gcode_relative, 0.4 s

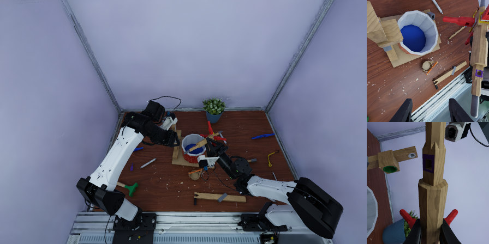R 295 -46 262, 79 59 17, 0 -28 96, 24. L 271 114 291, 14 -51 -85, -42 -81 42, 50. Camera -104 50 895, 64 3 -77, 1 -100 -3

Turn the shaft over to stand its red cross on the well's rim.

T1 G91 G1 X7.7 Y4.3 Z-0.7 A7.6 B3.9 C-2.6 S0.0
T2 G91 G1 X-4.5 Y55.0 Z-4.1 A6.6 B-2.6 C8.3 S50.3
